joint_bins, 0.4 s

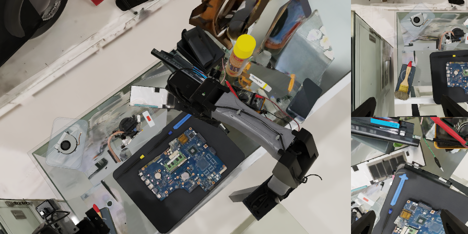R joints 13 100 91 -74 13 75, 344 -182 150, 15 -18 -97, -88 -46 -5, 92. L joints 13 76 98 -84 7 12, 274 273 298, 46 0 -89, -1 -100 0, 91. Camera 161 59 1133, 20 -16 -97, -62 -78 0

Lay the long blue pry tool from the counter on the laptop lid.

114 97 124 126 125 57 255 128 128 128 128 128 128 255
